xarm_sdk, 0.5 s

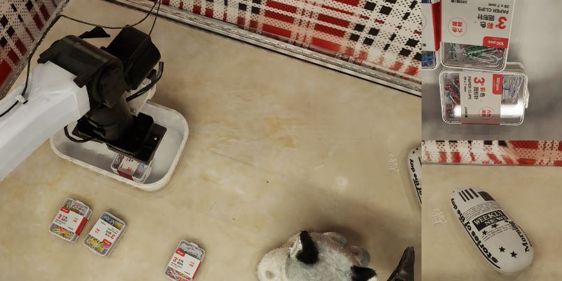R 378 -303 110, 98 -4 -22, -3 -100 5, 90. L 392 235 114, 3 1 -100, -3 -100 -1, 85. Camera 169 -13 787, 38 16 -91, 36 -93 -1
right.set_servo_cartesian([378.1, -303.0, 109.9, 168.2, -77.2, 9.9])
right.set_gripper_position(850)
left.set_servo_cartesian([391.8, 234.9, 113.9, -179.6, -1.6, -1.8])
left.set_gripper_position(795)

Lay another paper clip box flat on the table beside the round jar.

right.set_servo_cartesian([378.1, -302.9, 110.1, 168.2, -77.2, 9.9])
left.set_servo_cartesian([404.3, 240.5, 41.8, -177.4, -7.4, -3.6])
left.set_gripper_position(841)
